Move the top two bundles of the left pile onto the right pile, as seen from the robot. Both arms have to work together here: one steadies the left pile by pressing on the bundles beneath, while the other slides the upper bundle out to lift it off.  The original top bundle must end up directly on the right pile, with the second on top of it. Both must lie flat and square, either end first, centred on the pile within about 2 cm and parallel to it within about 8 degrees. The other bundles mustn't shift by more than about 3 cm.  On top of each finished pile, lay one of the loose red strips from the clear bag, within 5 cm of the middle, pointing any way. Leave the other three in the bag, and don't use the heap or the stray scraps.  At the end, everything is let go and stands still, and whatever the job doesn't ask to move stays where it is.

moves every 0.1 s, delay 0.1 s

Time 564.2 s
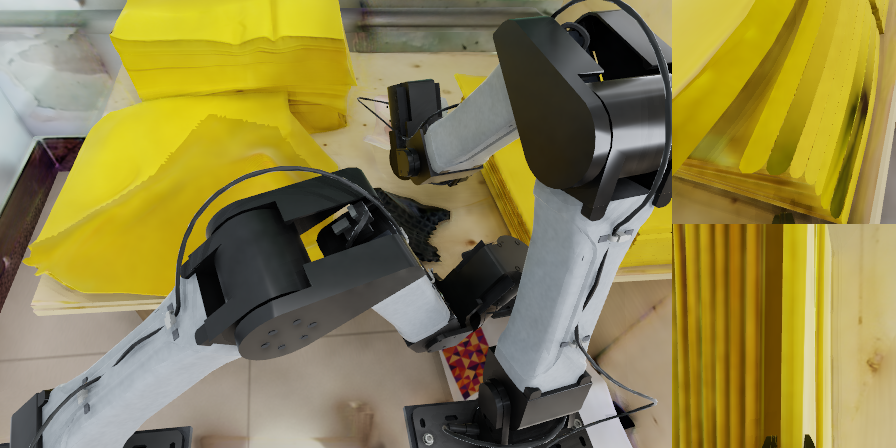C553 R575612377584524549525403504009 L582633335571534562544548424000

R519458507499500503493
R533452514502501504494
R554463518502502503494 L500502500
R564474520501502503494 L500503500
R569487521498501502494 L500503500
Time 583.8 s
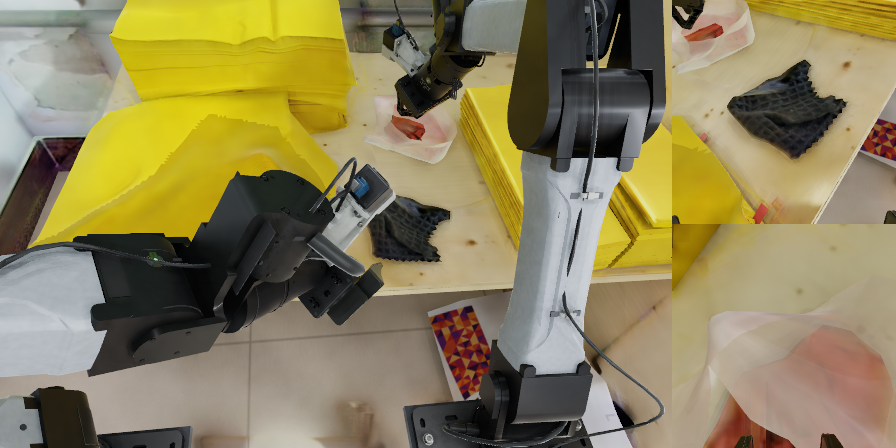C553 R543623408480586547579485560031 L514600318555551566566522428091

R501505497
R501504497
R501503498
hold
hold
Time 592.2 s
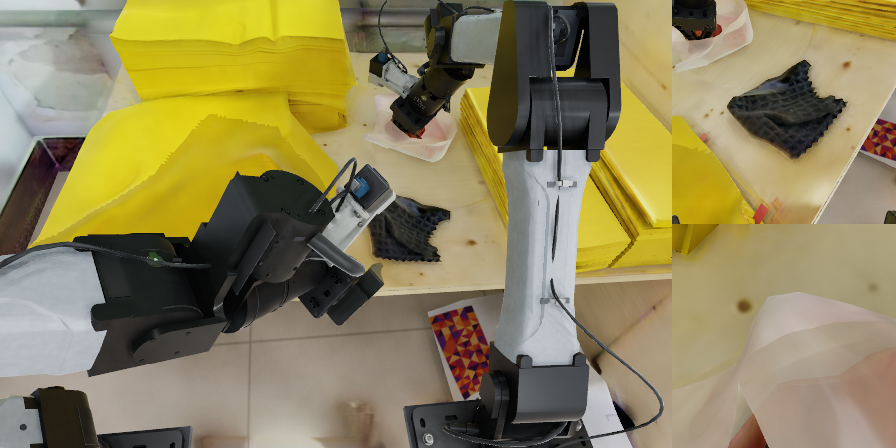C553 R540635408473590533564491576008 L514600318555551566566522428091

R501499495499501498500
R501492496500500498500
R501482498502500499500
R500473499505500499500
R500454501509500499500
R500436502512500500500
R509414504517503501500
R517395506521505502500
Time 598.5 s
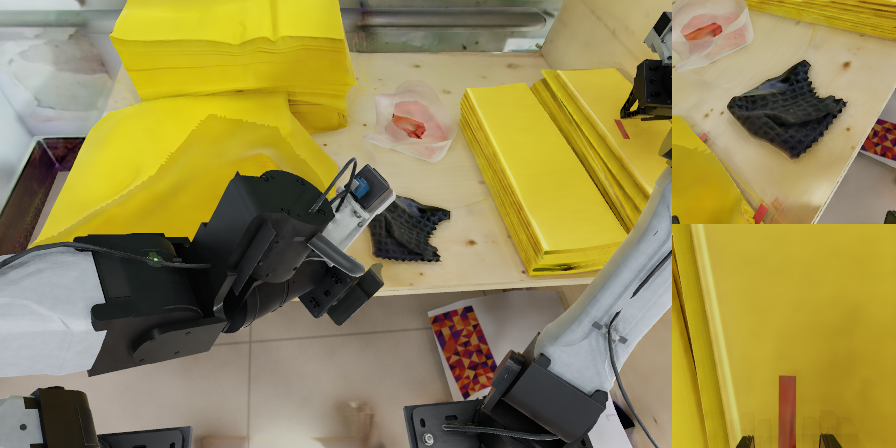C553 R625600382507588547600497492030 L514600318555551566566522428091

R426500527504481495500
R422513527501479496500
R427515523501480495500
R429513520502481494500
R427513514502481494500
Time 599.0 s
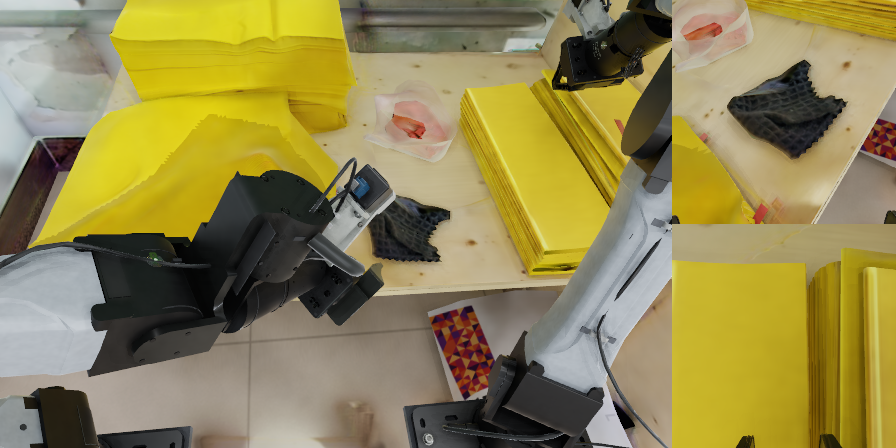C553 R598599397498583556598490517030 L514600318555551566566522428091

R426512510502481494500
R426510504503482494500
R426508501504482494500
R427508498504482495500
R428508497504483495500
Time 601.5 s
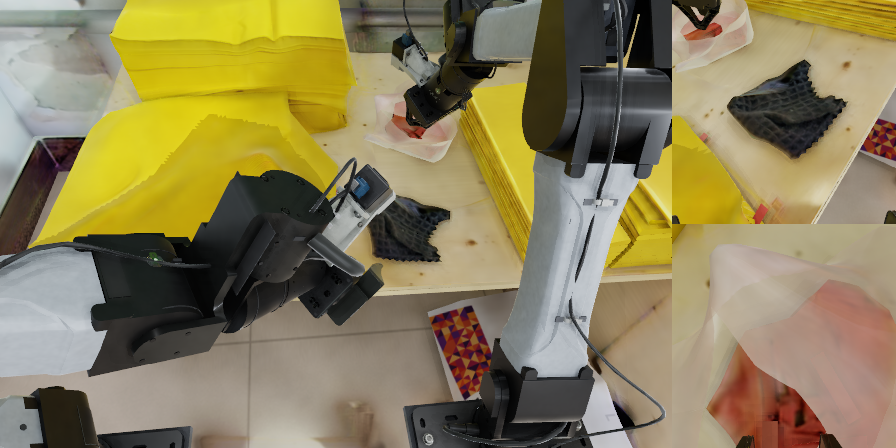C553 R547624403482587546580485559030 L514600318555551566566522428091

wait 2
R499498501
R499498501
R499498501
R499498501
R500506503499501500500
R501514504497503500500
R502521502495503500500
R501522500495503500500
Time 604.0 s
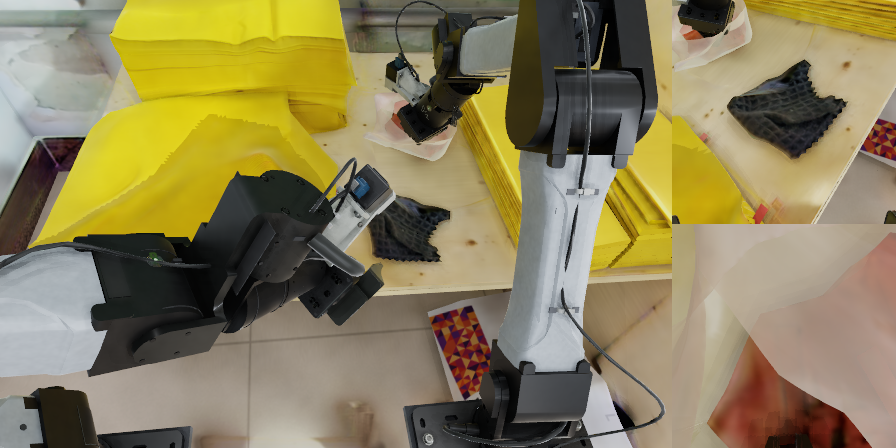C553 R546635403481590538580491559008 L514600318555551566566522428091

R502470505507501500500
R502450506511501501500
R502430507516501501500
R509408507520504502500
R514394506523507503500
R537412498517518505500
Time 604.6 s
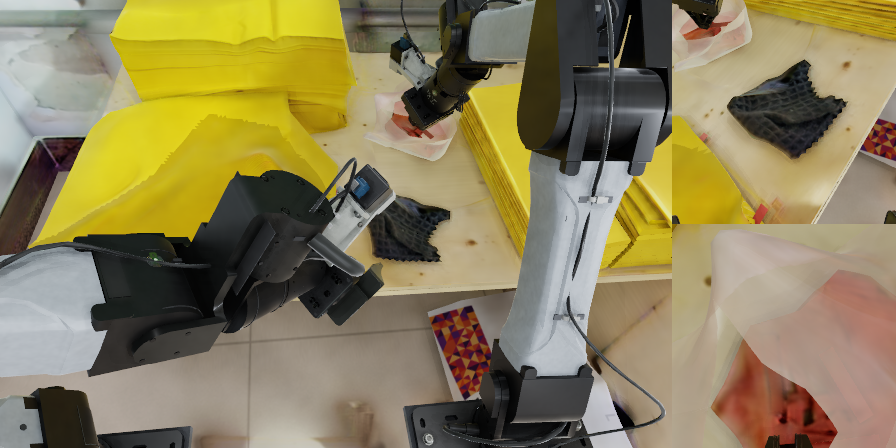C553 R546622404483586547581485557008 L514600318555551566566522428091

R560436489510528507500
R578461481503536509500
R581474475499539509500
R577475470500540510500
R574471467502541509500
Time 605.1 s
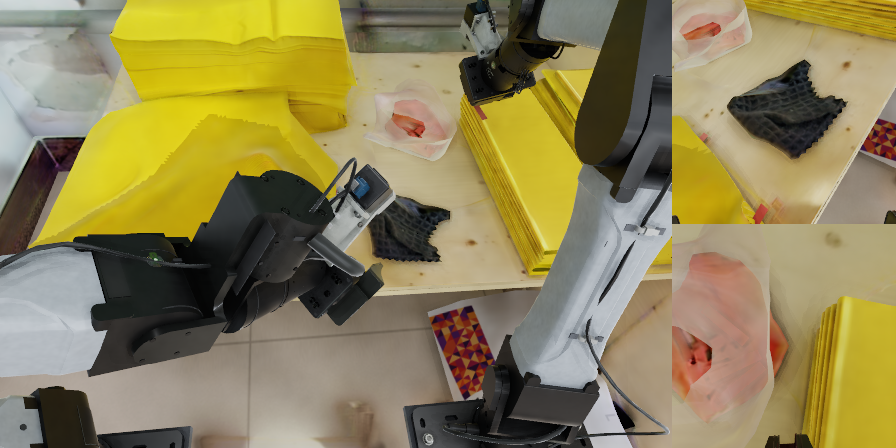C553 R570609398497584555597489523008 L514600318555551566566522428091

R567472467503539508500
R561476469503536507500
R539488479501525506500
R521499487499515504500
R507496494501507502500
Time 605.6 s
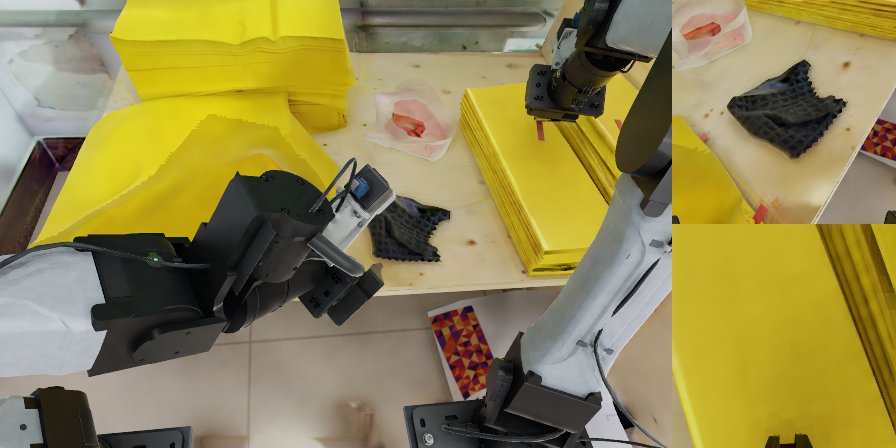C553 R593608387512587548598498479008 L514600318555551566566522428091

R503495496501504501500
R502494497
R501494497
R502493497
R502492497
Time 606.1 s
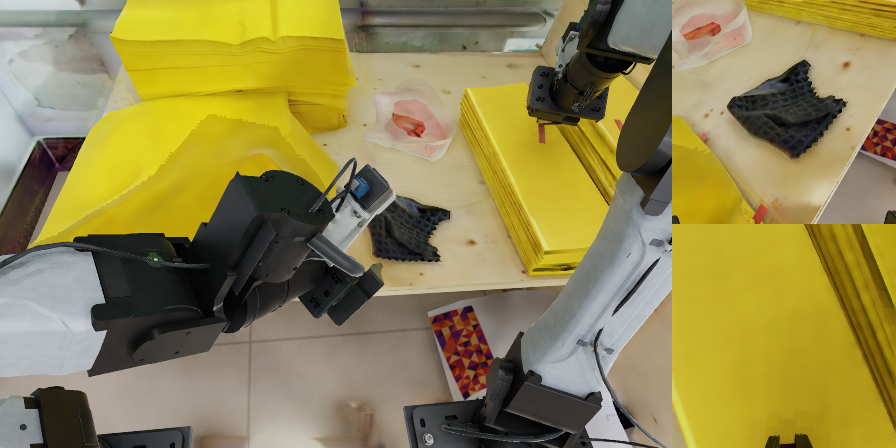C553 R594609386513587547597499476008 L514600318555551566566522428091

R501492497
R501492498
R501492498
R501491499
R501491499
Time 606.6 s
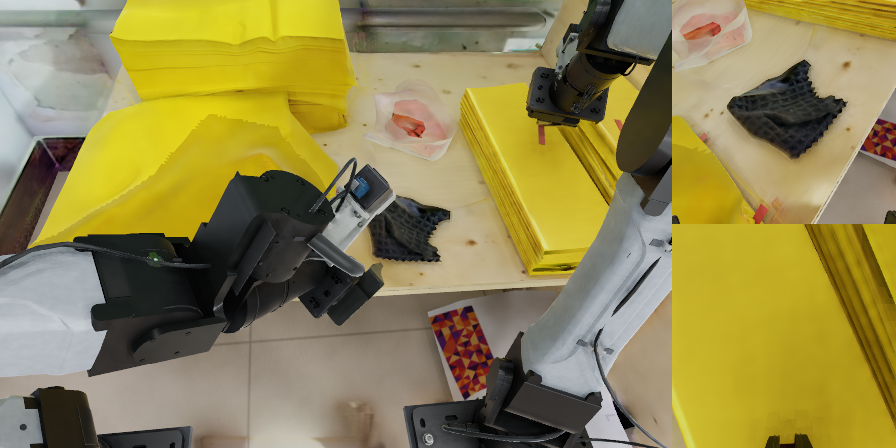C553 R594609386513587547597499475008 L514600318555551566566522428091

R501492500
R501496500
hold
hold
hold
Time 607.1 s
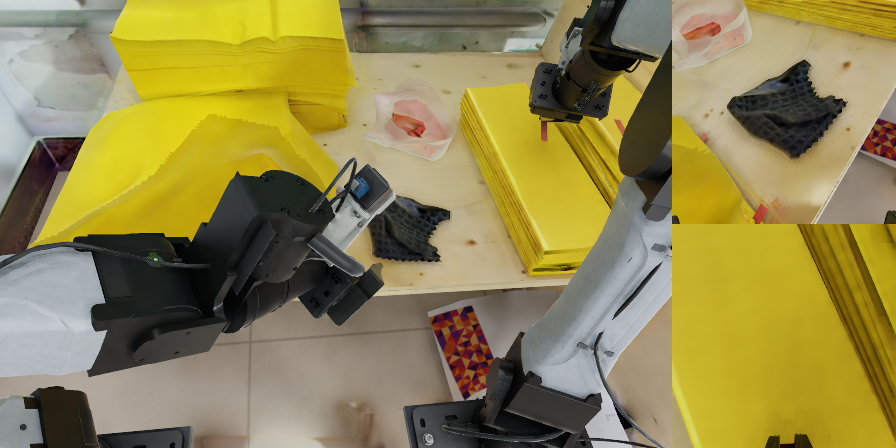C553 R594607386513587548597499474008 L514600318555551566566522428091

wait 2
R501512500498500501500
R502524499496500501500
R502532499493499502500
R500538499492499502500
R499537500492499502500
R499532500493499502500
R499524501495499502500
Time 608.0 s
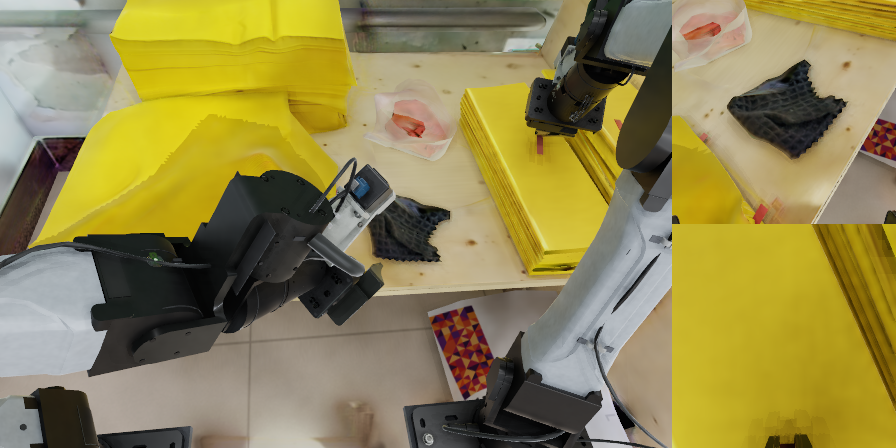C553 R595614384512589543596500474008 L514600318555551566566522428091

R499519501496499501500
R499516502497499501522
R499515502497499501522
R499512502498499501512
R499509502
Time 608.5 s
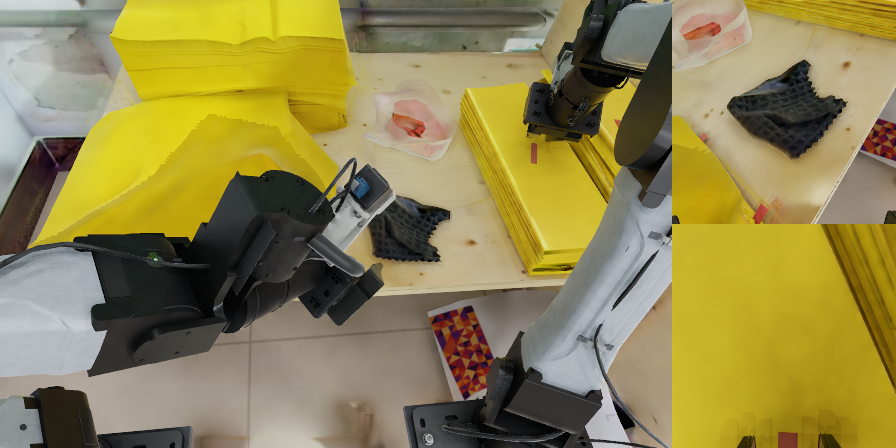C553 R595616384512590542596500474029 L514600318555551566566522428091

R499496503502499500500
R500485504504499499500
R499468503508499497500
R499451503513499496500
R508438498514499496470
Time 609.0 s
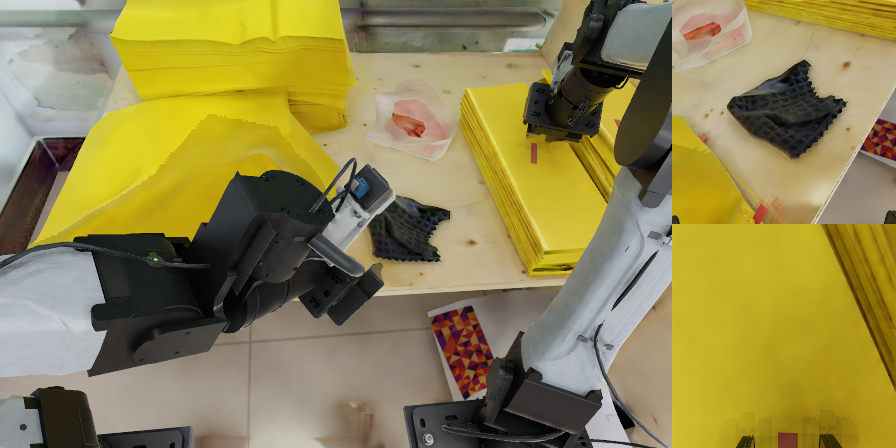C553 R595614384512589544596500474030 L514600318555551566566522428092

R517436494513499496470
R535457487505498498492
R548470486500497500500
R554479486497495501500
R555487489495494502500
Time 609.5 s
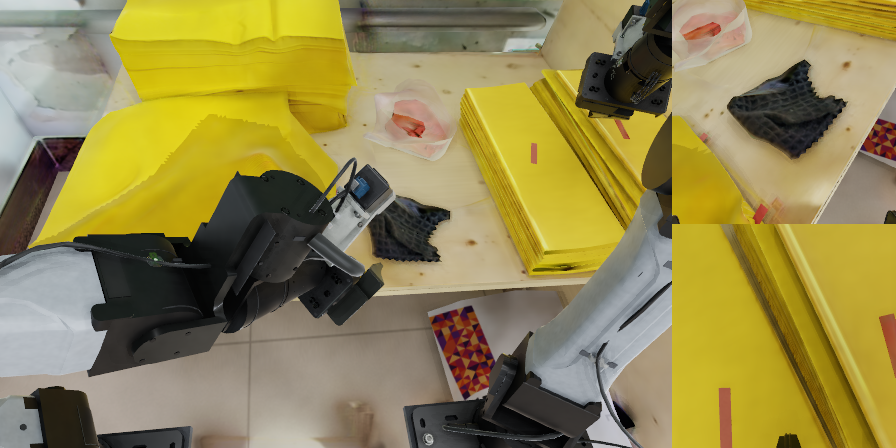C553 R608597376517586548595499469000 L514600318555551566566522428092

R550498491494493502500
R547501492494492502500
R531507497497492501500
R519513503500492500500
R505519507501493501500
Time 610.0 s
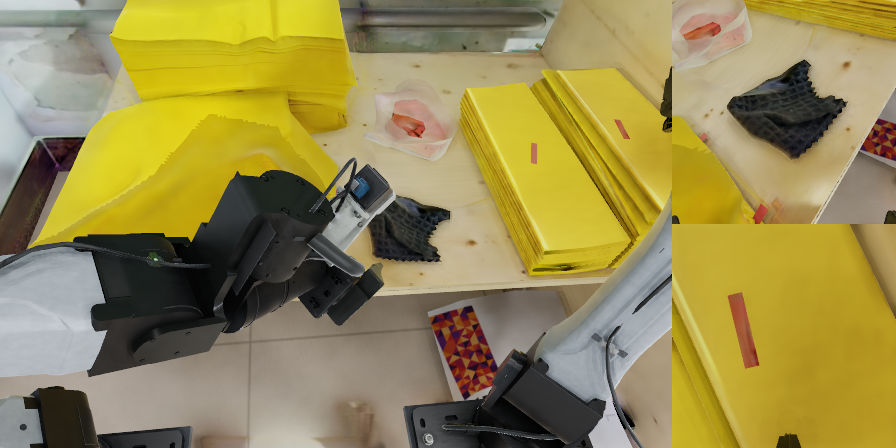C553 R629596367513591539595499469000 L514600318555551566566522428092

R499523509501494501500
R497522505500496503500
R496518503499496503500
R497511504500497502500
R498510504500497502500
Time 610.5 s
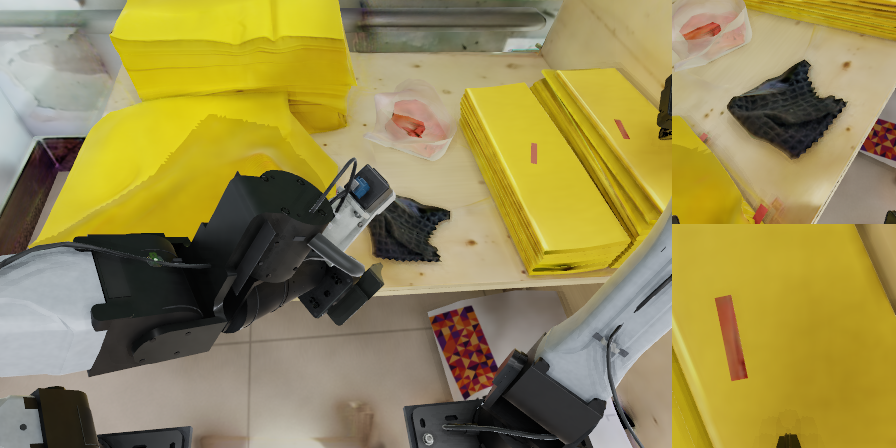C553 R630600369513591540596499472000 L514600318555551566566522428092

R497509503499497502500
R497509503500497502500
R498508503500497502500
R498505502
R499503501
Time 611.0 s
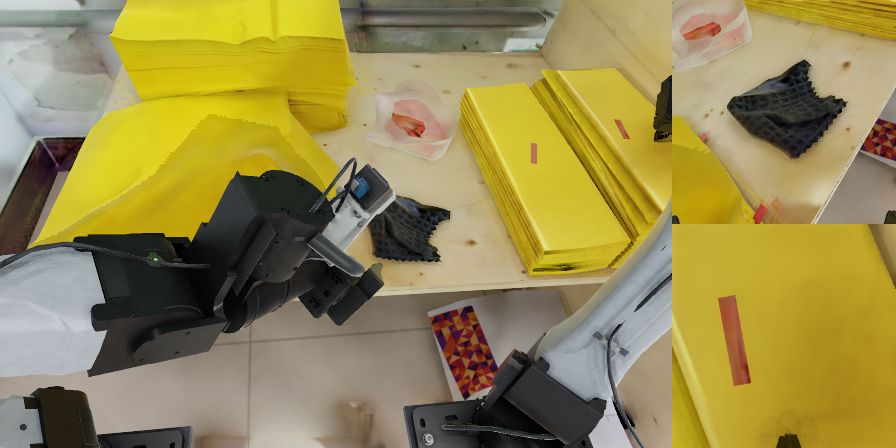C553 R629602369511591540597500474000 L514600318555551566566522428092

hold
hold
hold
R501506500
R501513500
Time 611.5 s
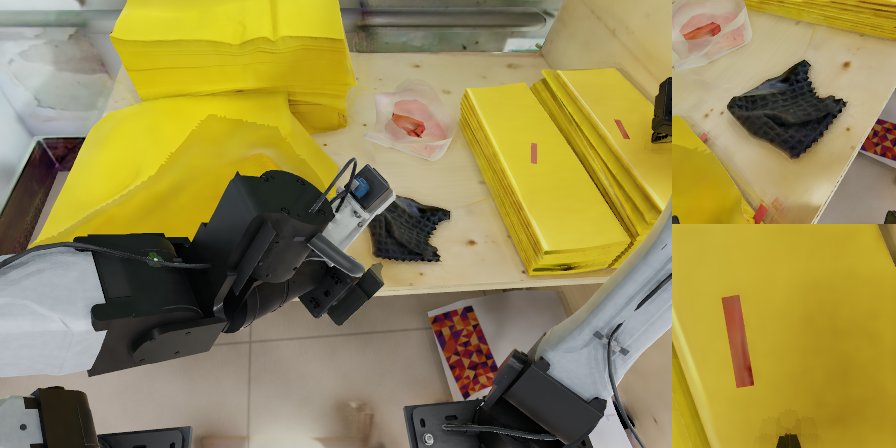C553 R629603369510591541597500475000 L514600318555551566566522428092

R500517499
R499518498
R499514499
R499512499
R497510499
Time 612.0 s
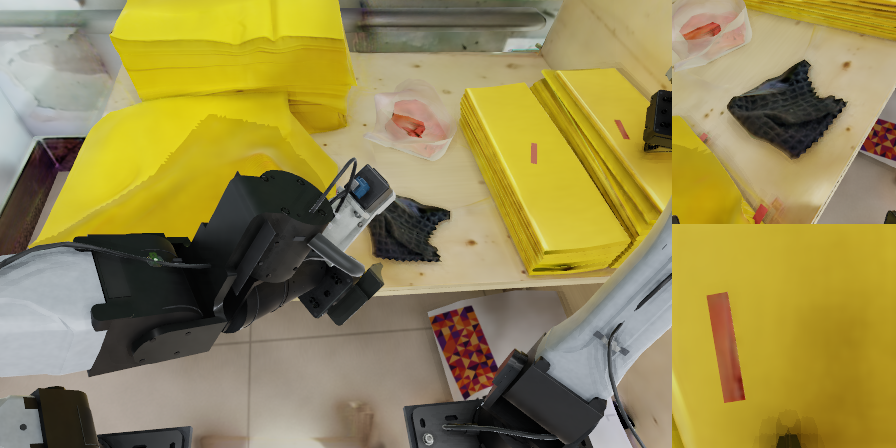C553 R630608370511590542597500475000 L514600318555551566566522428092

R495510497
R491509497
R488509498497501501500
R485509498497501501500
R483509497496501501500
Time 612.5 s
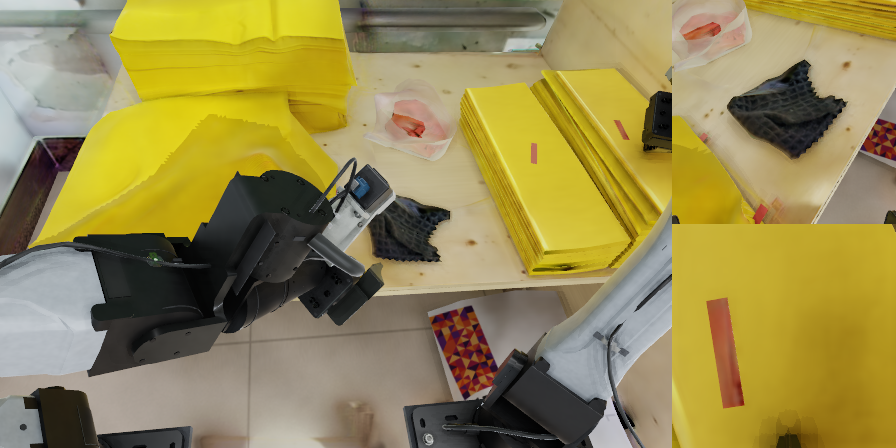C553 R630608370511589543597500475000 L514600318555551566566522428092

R481509497496501502500
R479509498496501503500
R478509498496500503500
R478510498497500504500
R479505498497499504500
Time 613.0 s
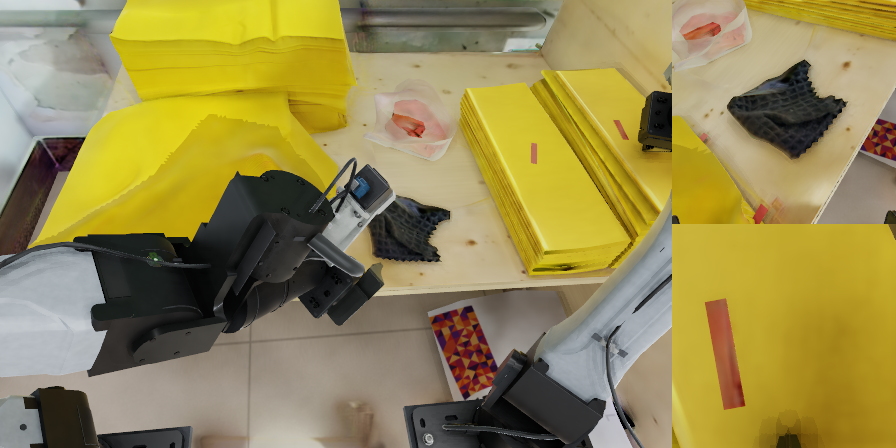C553 R629608370515589543596497473000 L514600318555551566566522428092

R480499498497499505500
R481489499497499505500
R482480499497499504500
R486461502
R491444506503500499500
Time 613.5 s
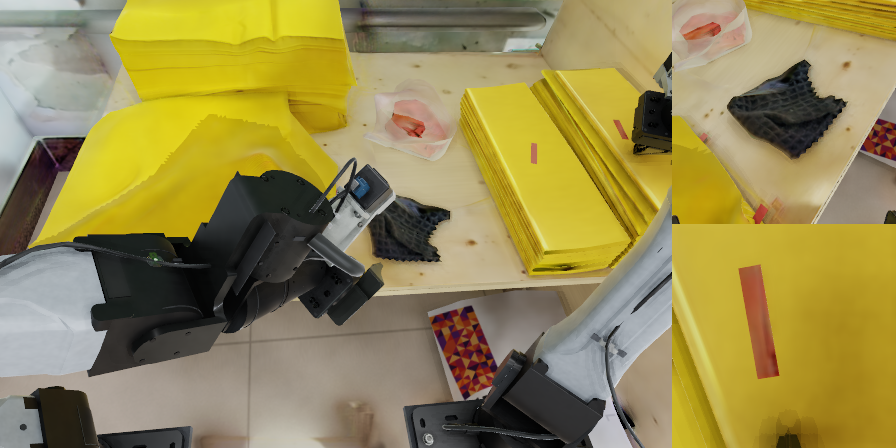C553 R624607368509593537597501474000 L514600318555551566566522428092

R486429504505497497540
R478424498506493497540
R471422493506490497540
R469418490508488496540
R474427493509489495540
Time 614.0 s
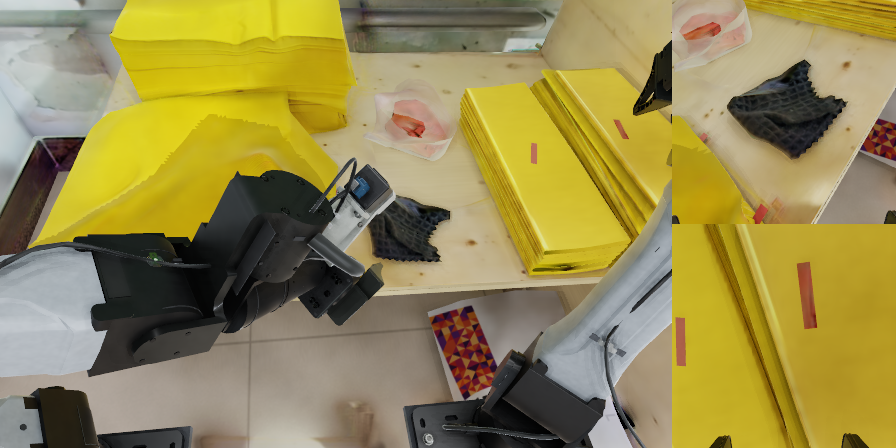C553 R617587365503594534598504480060 L514600318555551566566522428092

R479439495509491495523
R486460498507494496508
R490474500505496496500
R492483500504497497500
R492484499503498497500
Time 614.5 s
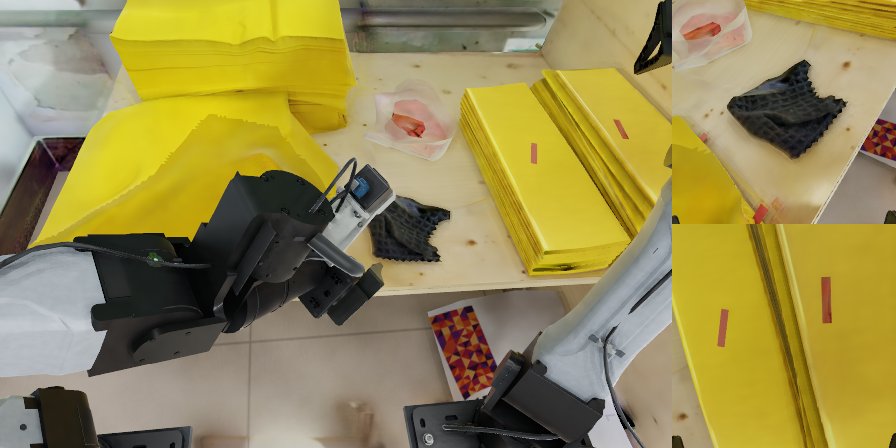C553 R613573364502592539599503487092 L514600318555551566566522428092

R493484499504498498500
R493484499504498498500
R494484499504499498500
R495486498503499498500
R497490499
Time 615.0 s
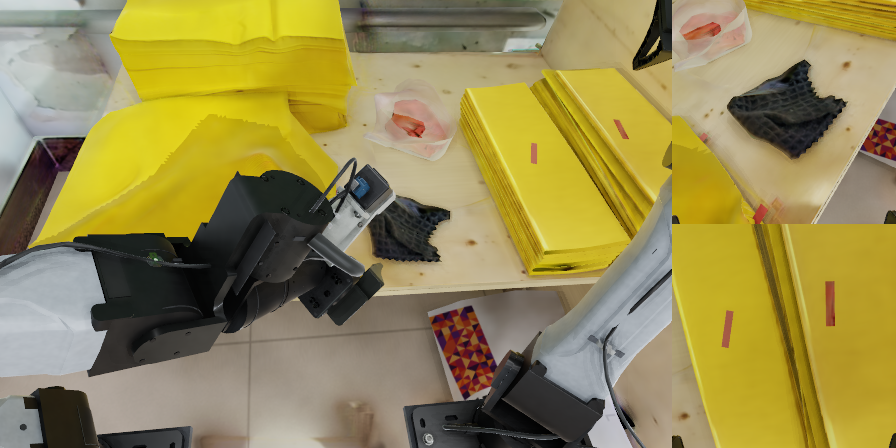C553 R611571364503592540599502489092 L514600318555551566566522428092

R499496499
hold
R500502500
R500502500
R501502500
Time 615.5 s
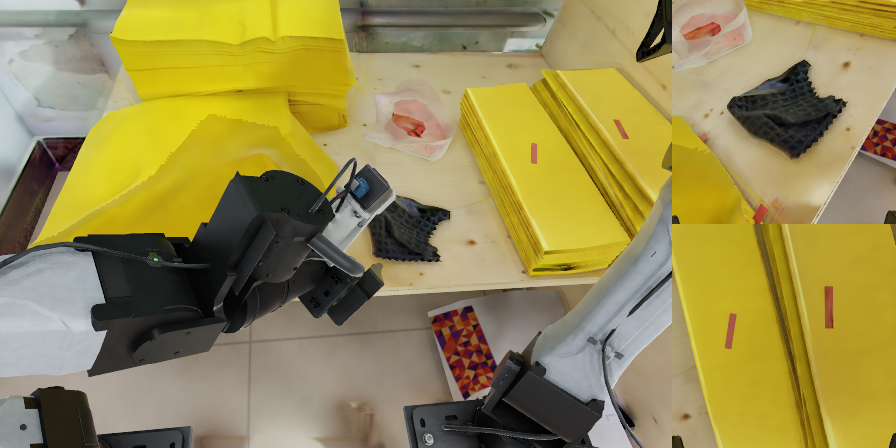C553 R611568364504591542599501490092 L514600318555551566566522428092

R501502501
R501502501
R501502501
R501502501
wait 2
R506507492500501500460
R511512484500502500460
R518522465499504500460
R528526449500506500460
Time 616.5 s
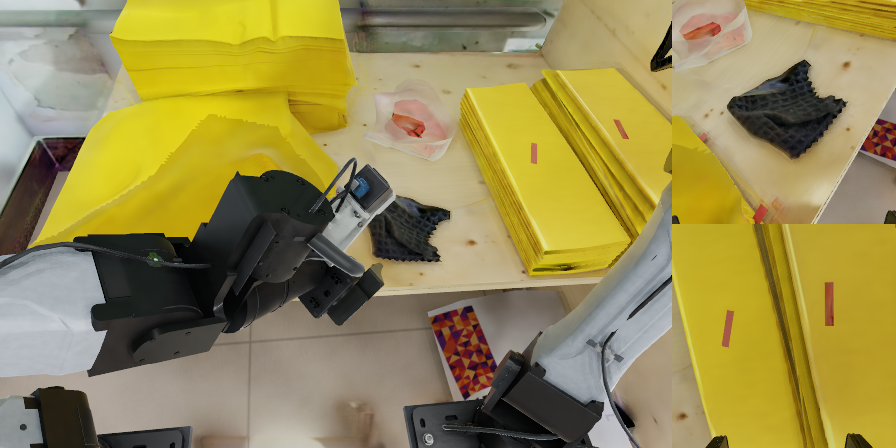C553 R612571362504591541599501489046 L514600318555551566566522428092

R532530439500506500460
R532532438500505500480
R531536439500504500500
R530537439500504500500
R525541447500502500500
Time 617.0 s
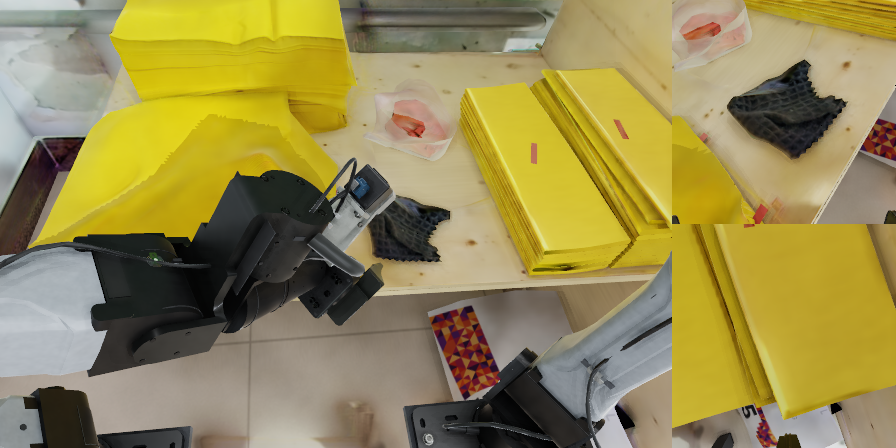C553 R626584336509591540597501477000 L514600318555551566566522428092

R520544455501501500500
R509549472
R501551483
R494545493
R492540497
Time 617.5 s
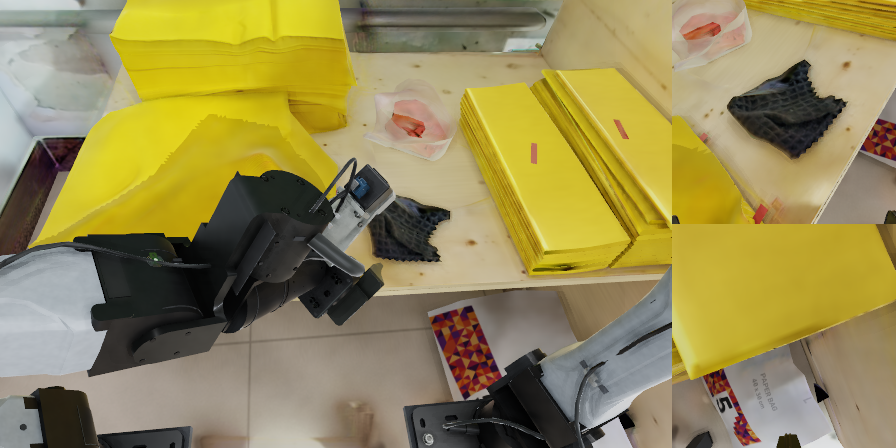C553 R634603323511591541597500474000 L514600318555551566566522428092

R491527503
R488518507
R491511505
R492510502499502503500
R495509498499503503500
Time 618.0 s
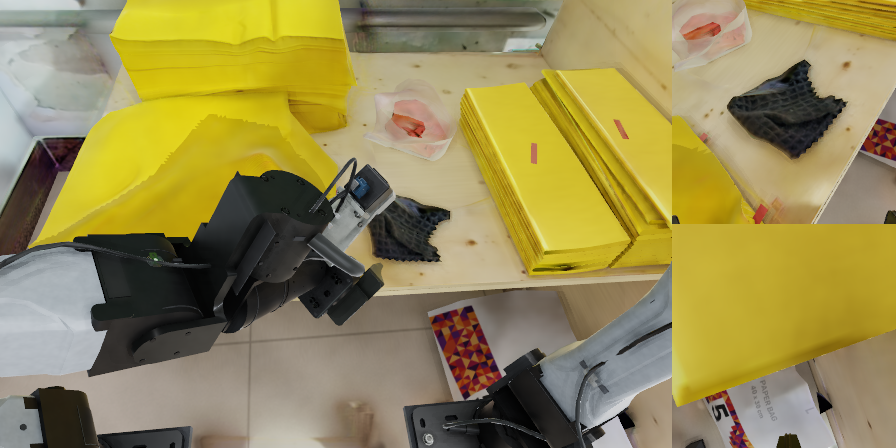C553 R632609325511590542597499476000 L514600318555551566566522428092

R495509497499502503500
R495510497499502503500
R495509497499502503500
R496507498499502502500
R498504498
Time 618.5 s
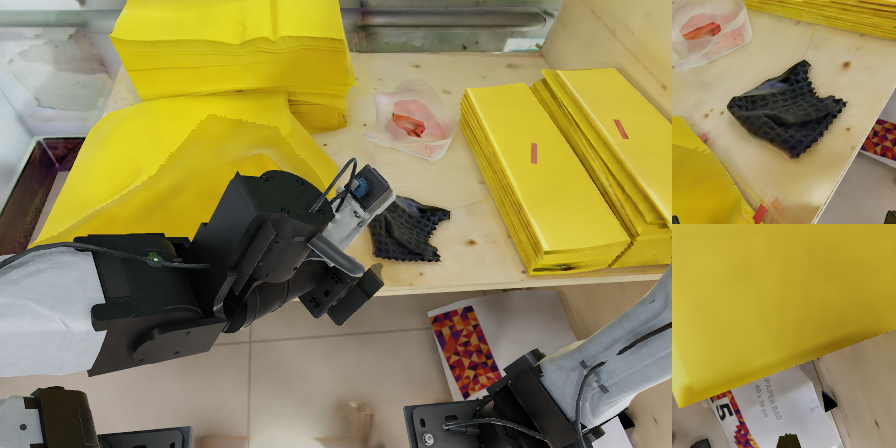C553 R631611325510590542597501475000 L514600318555551566566522428092

R499503499
hold
hold
hold
R498500505
R497500511
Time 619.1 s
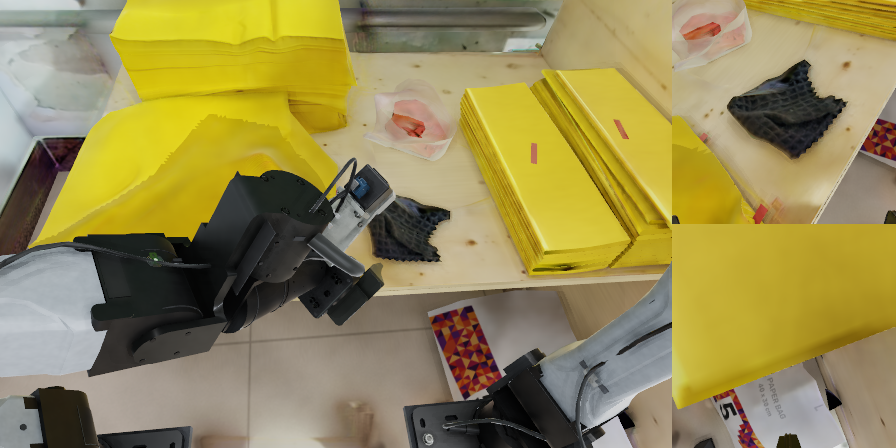C553 R631612324510591541596501474000 L514600318555551566566522428092

R494500515
R494500515
R493500512
R492501509
R490501506
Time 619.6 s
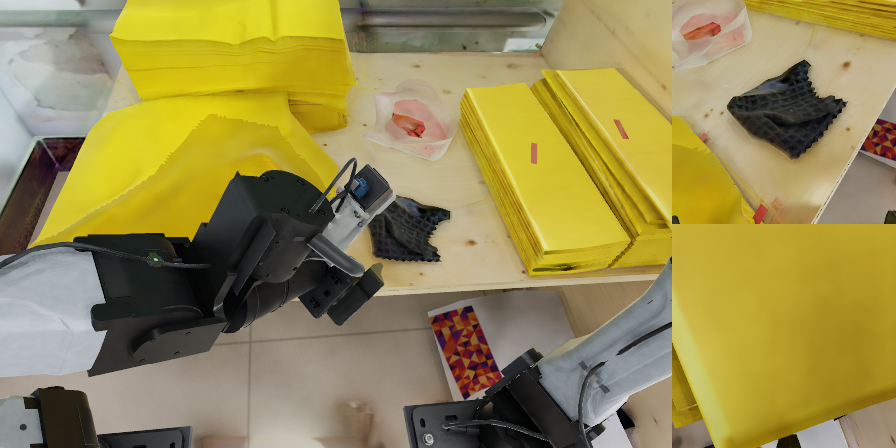C553 R628612330510591541597501475000 L514600318555551566566522428092

R488500506
R489496506
R490494507
R493493505
R495494504
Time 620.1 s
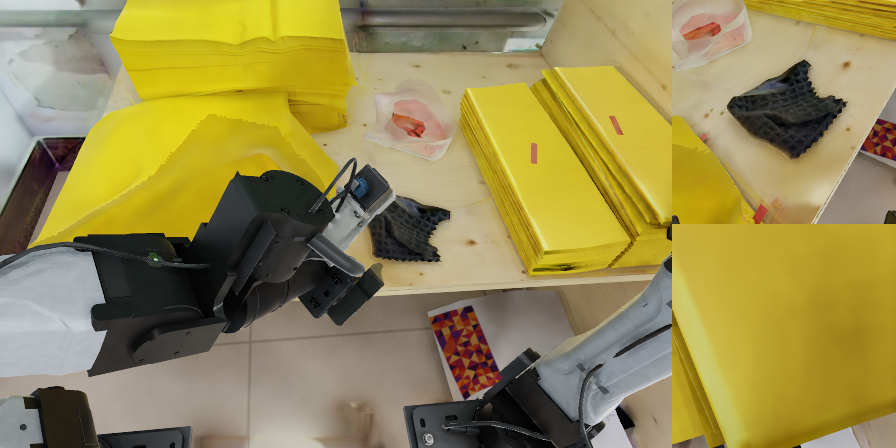C553 R624613333509591540597501474000 L514600318555551566566522428092

R498494499
R499493496
R501489491
R503484486
R502471488
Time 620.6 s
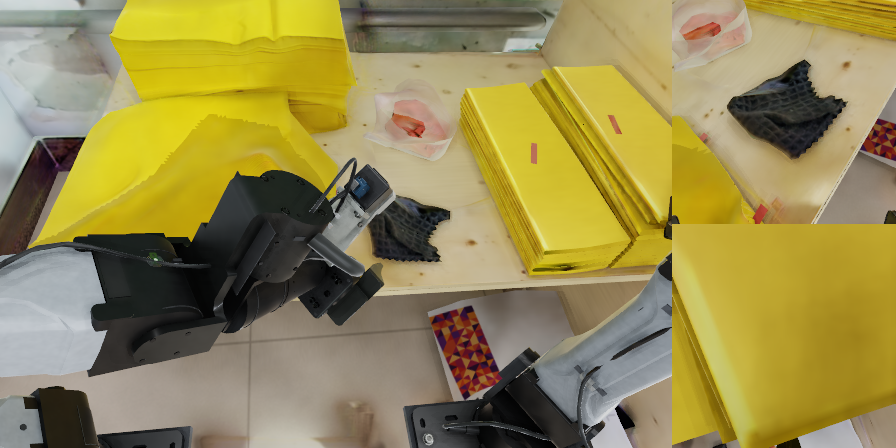C553 R623613332509592539596502473000 L514600318555551566566522428092

R504457493503498498500
R505435507505497496540
R505421515506496494540
R501418525506495494540
R495422532505494495540
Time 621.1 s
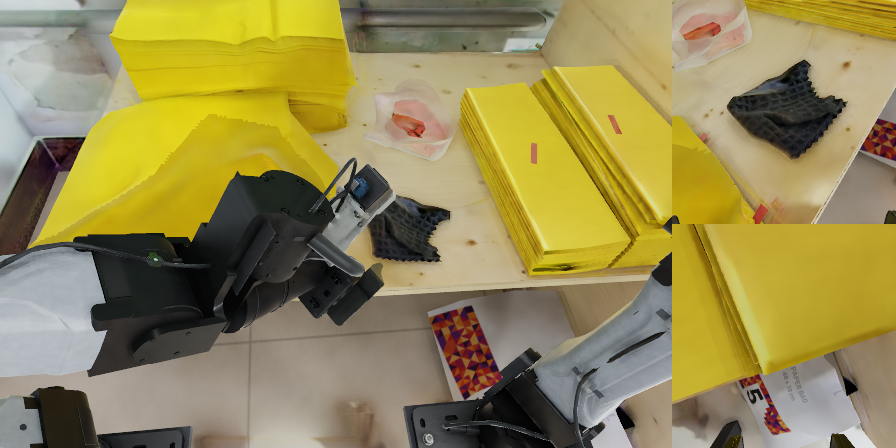C553 R622595330507592538596503474045 L514600318555551566566522428092

R493432535503494497540
R494442534502496499523
R498457526501498499508
R501467519501499499500
R503482510
